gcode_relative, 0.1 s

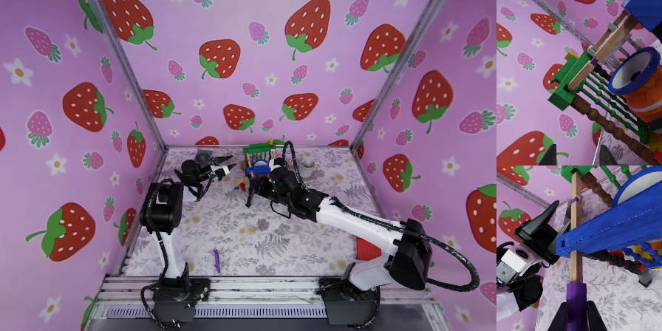R 312 32 257, 66 58 -47, 12 -70 -70, 15. L 453 131 220, 44 -89 11, -50 -34 -79, 34. Camera -124 55 882, 64 0 -77, 0 -100 -1

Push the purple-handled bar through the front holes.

T1 G91 G1 X1.8 Y0.1 Z0.0 A0.0 B0.0 C0.0 S0.0
T2 G91 G1 X0.0 Y0.0 Z0.0 A0.0 B0.0 C0.0 S34.4
